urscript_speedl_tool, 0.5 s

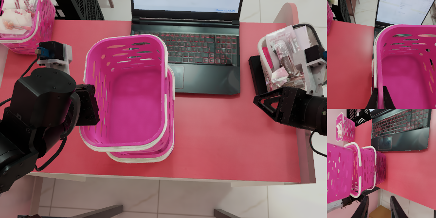R 186 544 169, -60 69 40, 76 65 0, 33. L -168 518 190, 18 73 66, 98 -21 -3, 8. Camera 845, -3 96 28, 100 4 0

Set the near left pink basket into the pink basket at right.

speedl(in_tool([0.000, 0.000, 0.000, 0.00, 0.00, 0.00]), a=5) # right
rq_move(164) # right
speedl(in_tool([0.006, -0.014, 0.009, 0.00, 0.00, 0.01]), a=5) # left
rq_move(255) # left
